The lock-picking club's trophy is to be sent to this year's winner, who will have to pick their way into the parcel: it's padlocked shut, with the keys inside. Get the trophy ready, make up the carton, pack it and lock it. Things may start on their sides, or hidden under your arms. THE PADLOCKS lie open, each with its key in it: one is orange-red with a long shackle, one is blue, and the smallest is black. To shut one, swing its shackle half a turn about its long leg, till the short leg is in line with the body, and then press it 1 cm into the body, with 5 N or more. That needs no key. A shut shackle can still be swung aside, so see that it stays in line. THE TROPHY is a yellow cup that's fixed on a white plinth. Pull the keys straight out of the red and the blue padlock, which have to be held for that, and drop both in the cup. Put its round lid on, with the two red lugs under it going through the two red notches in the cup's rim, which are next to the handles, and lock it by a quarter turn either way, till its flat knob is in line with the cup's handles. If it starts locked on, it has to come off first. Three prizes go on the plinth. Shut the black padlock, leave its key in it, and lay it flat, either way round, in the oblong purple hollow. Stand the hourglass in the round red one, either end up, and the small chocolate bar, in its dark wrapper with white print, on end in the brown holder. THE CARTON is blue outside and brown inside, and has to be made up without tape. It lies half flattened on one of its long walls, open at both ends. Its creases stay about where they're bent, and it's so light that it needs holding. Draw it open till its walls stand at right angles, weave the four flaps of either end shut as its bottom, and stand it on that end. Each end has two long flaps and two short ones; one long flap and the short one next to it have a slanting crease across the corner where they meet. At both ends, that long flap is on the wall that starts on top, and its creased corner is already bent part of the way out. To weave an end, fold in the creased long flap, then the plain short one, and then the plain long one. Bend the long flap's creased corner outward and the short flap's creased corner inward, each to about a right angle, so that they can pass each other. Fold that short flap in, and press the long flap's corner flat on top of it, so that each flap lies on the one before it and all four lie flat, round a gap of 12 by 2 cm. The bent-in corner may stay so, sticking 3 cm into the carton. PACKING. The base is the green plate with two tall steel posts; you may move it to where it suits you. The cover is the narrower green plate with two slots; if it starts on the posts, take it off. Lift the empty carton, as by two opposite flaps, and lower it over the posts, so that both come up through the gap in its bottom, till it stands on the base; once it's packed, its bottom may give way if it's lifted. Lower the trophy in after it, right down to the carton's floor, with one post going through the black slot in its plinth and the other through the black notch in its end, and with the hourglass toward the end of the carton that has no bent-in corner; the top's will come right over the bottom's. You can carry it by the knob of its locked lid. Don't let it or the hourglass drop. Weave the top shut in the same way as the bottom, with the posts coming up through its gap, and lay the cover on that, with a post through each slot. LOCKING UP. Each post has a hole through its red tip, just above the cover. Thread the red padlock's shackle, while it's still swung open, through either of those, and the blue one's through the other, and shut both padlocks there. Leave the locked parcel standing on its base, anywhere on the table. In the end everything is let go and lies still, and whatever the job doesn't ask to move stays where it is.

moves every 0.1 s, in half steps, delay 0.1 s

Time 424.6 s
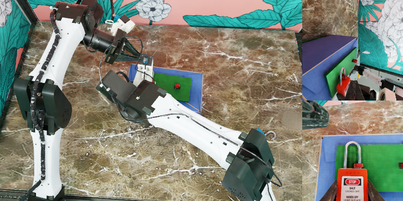C565 R489672339511575566598504479040 L488661358589542482541409492000

R502518498496498496512 L497502516508498499500
R506520496494498494500 L498504524514498499500
R507492483497498492500 L529488514522496500500
R510464473499500490500 L560470502530494502500
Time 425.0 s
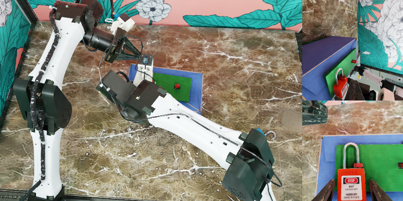C565 R489672339511575565598503479053 L488660359589542484541409489000

R530442466501506492511 L583460482524488506500
R547430461503512492511 L602440471522486506500
R595444459501524492506 L575450481512486505500
R632450463503532492500 L542474497500484504500
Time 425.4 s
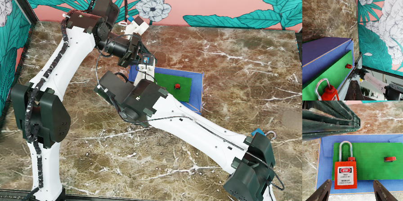C565 R492665335515575564597500477064 L501658352588545485543411485000

R648462460506538496500 L511498511494484504500
R654478461508540495500 L495508512492486507500
R644502466510542499500 L495498510500490504500
R634520469510540501500 L495492512504494502500
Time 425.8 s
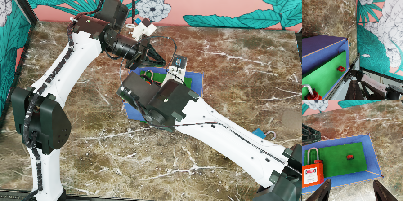C565 R513658328526574562592500462064 L505657350588546486545411491000

R628538469510538501500 L495492512506494502500
R624546471510538503500 L495490512508494501500
R618558472510536503500 L495490512508494501500
R613568474510534503500 L495490512508494501500
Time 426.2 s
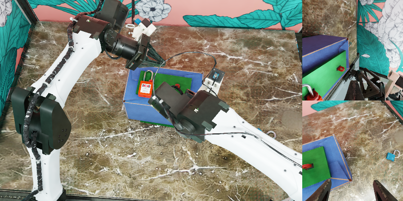C565 R534664322537573557584501445064 L505657350588546486545411492000

R605580475510532501500 L495492512508494501500
R599588477510530501500 L495490512508494501500
R593594480510528503500 L495492510508496501500
R591598482512528503500 L495490508506496502500
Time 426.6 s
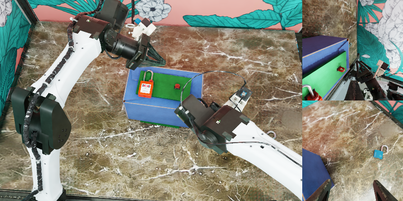C565 R552677316546572551573502432064 L505657351588546487545411492000

R587600484512526503500 L495490508506496502500
R583604484510522501500 L495490508506496502500
R579600481506520498500 L495490508506496502500
R573594479502516496500 L495490508506496502500
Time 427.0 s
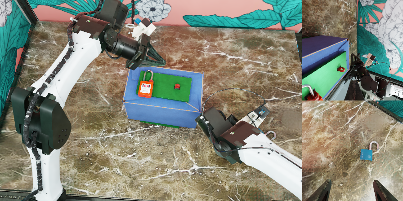C565 R567693311553572545562503422064 L505657351588546487545411492000

R549564485502510496500 L496490506506496500500
R531542490500504494500 L498488506506498500500
R516524493498500494500 L500488502506498498500
R515518489495500492500 L500492502
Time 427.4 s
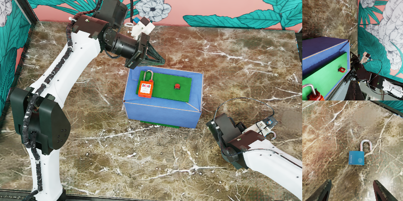C565 R573701309555572543557505418064 L504657352588547489546412492000

R517518483493500490500 L500492500
R519518481491500491500 L500494500
R519518481491500491500
R517518483491500491500
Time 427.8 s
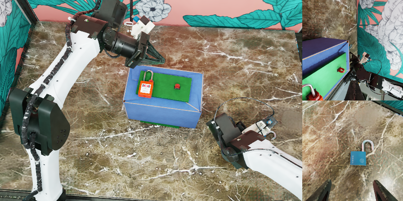C565 R573701310555572543557506418064 L504656352588547489546412491000

R517518483491500491500
R517518483491500491500
R517516483493500490500
R517516483493500490500
R515512485493500492500
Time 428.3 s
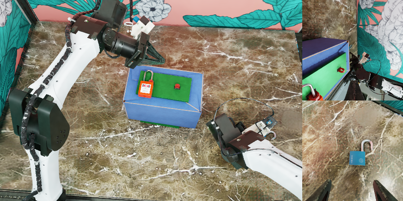C565 R574702309555572543557504418064 L504656352588546490546412491000

R513510489496500494500
R511510489496500494500
R511510489496500494500
R511508489496500494500
R511508489496500494500
R511508489496500494500
R511508489496500494500
R511508489496500494500
R509508491496500494500
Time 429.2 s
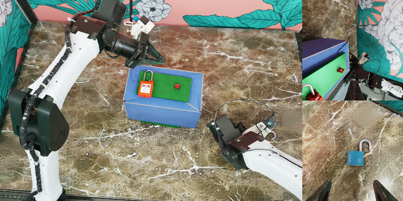C565 R574703309556572542557503418064 L504656352588546490545411490000

R508506493
R504504498
R504502498
hold
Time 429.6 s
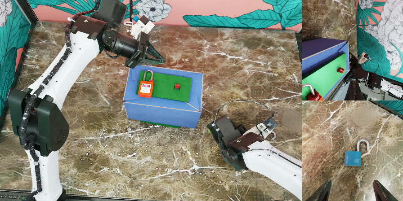C565 R575703308557571541557501418064 L504656352588546490545411490000

hold
R501514518506500506500
R501526538511502511500
R513536547511504511500
R522542553511502509500
R523542543507500508500
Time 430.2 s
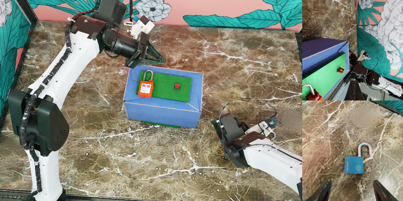C565 R579707311558570541554504416064 L504656352588546490545411490000

R519540537502498506500
R508532528500494506500
R503526520498494506500
R495516514501494508500
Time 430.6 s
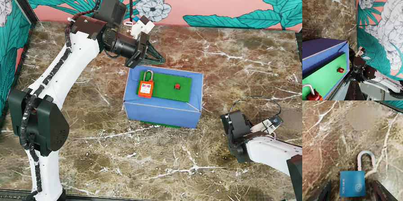C565 R585713314560570539552502415064 L504656352588546490545411490000

R491510513501494508500
R492506505498496504500
R498504496496498500500
R498504494
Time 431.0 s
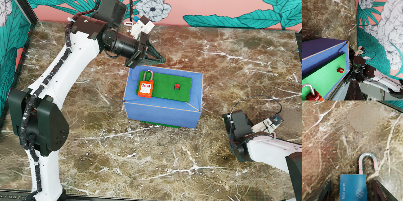C565 R585714315560570539553502415064 L504656352588546490545411490000

R498504496
R498504496
R498504498
R496504498
R496504498
R498504498
R496504498
R496504498
R496504498
R496504498
R496504498
R496504498
R492498503500498506460
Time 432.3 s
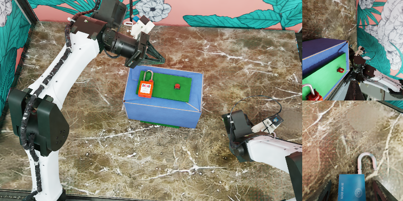C565 R585714315560570538553501415064 L504656352588546490545411490000

R490492505503496510460
R492494499501496508479
R492496495496496506487
R490470499496496504487
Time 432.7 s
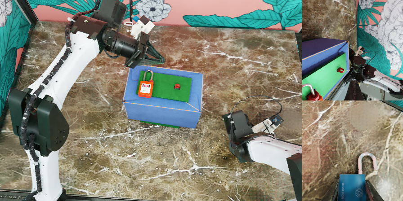C565 R585714314559571538554501416037 L504656352588546490546411490000

R484442505496494504487
R465406514498488504490
R448382528502482504490
R424384531500472502490
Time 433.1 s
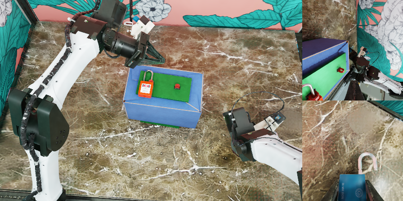C565 R583706314558572538556499417037 L504656352588546490546411490000

R416398528496468500490
R408406526496466500490
R402404531498466502490
R394402533502466504490
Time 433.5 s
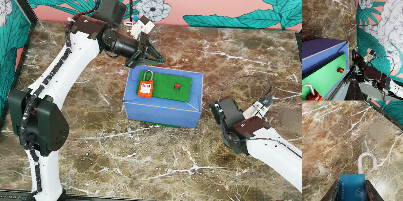C565 R569691320550572548570499428037 L504656352588546490546411490000

R392404535502466506490
R388412534500466504490
R388418532500466504490
R382420532500466504490
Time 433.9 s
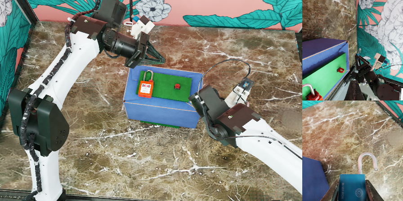C565 R551677326540572557582501442037 L504656352588546490546411490000

R380420530502466504490
R378422530502466506490
R378424530502466506490
R376426531502466506490
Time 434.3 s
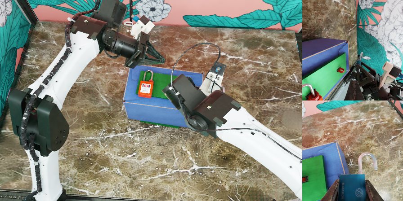C565 R532667331529572563590502457037 L504656352588546490546411490000

R372428531504466506490
R374444533504468504490
R378460536506470502490
R404488537508478505490
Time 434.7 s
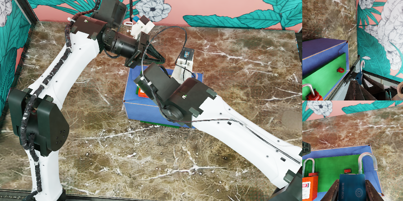C565 R512659337518571568596502472037 L504656352588546490546411490000

R428506537513486511490
R463516521509492509490
R483520509504496506490
R490516503502496504490
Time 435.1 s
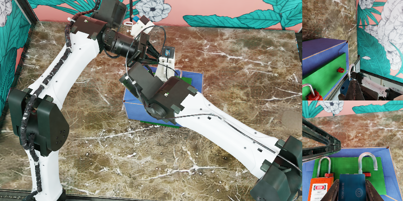C565 R505664340515571569598500479037 L504656352588546490546411490000

R492508501500496504490
R488496505502498506490
R484488507505498508490
R484486507505498510490
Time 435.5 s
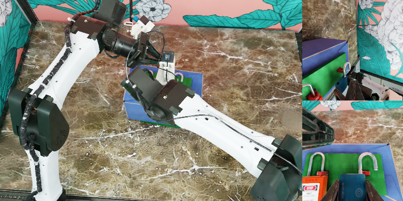C565 R506667339517572567598496479037 L504656352588546490546411490000

R484484507505498510490
R484484507507498510490
R484484507507498510490
R484484507505498510490
R484484507505498510490
R484484507505498510490
R484484507507498510490
R484484507505498510490
R486484507505498510490
R486484507505498508490
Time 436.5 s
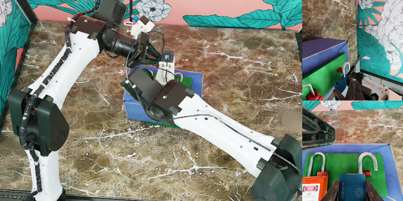C565 R505668339517572568598497479037 L504656352588546490546411490000

R486484507505498508490
R486484507505498508490
R481454509511498517490
R475426512518496525490
R475428512518496523490
R477430512516498523490
R486460505509498513490
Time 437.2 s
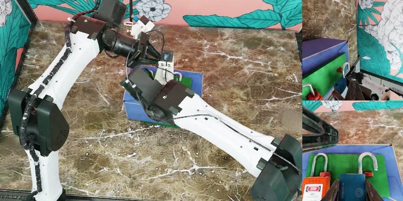C565 R504667340515571568598498480037 L504656352588546490546411490000

R496492500502500504490
R496494500
R496494500
R496494500
R496494500
R496494500
R496494500
R496494500
R496494500
R496492500
R496492500
R496492500
R496492500
R496492500
R497500508506502506490
R495508516513506507490
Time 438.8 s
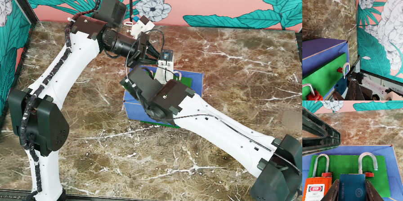C565 R504667340515571569598499480037 L504656352588546490546412490000

R495514514513506507490
R493512513513506507490
R495508510512506505490
R497506508510506503490
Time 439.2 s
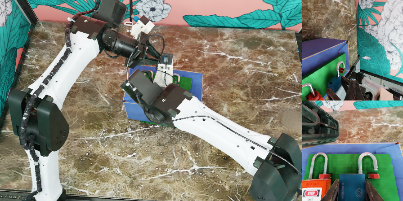C565 R503671340514570570598501479037 L504656352588546490546412490000

R499502508508506501490
R501496510508506501490
R504498506504502498490
R506504502500500496490
